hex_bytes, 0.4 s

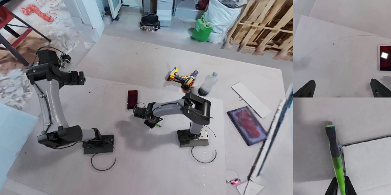R 29 891 266, 7 99 9, 58 -12 81, 13. L -399 584 411, -5 87 49, 100 2 8, 92. Camera 910, -2 89 46, 100 2 0

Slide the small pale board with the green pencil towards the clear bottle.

818A628459447F5875DAD800800800800800800000
